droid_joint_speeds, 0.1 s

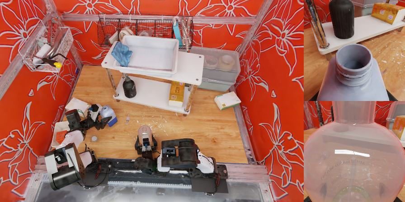R joints 91 123 38 62 80 24, 159 35 52, 98 17 -7, 17 -99 0, 74. L joints 24 61 15 6 60 36, 265 266 102, 70 -63 -32, -66 -75 2, 65. Camera -173 -21 932, 55 3 -84, 5 -100 0

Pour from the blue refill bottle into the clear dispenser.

[0.00, 0.00, 0.00, 0.00, 0.00, 0.00, 0.65, -0.06, -0.41, 0.33, -0.94, -0.18, 0.35, 0.74]
